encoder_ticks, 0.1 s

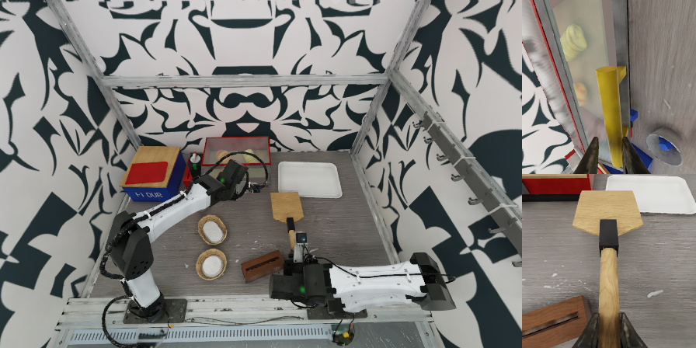R joints 86 55 37 -64 52 82, 142 -168 136, 79 3 -61, 2 -100 -2, 19. L joints -41 103 88 -37 -29 65, 408 60 182, 71 2 -70, -70 11 -71, 22. Camera -120 -47 884, 63 -1 -78, -2 -100 0
3026,2673,2472,1321,2640,2980,19,1584,3224,3046,1628,1721,2787,22

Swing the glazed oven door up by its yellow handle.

3024,2677,2474,1314,2686,2984,0,1593,3222,3098,1669,1694,2795,22
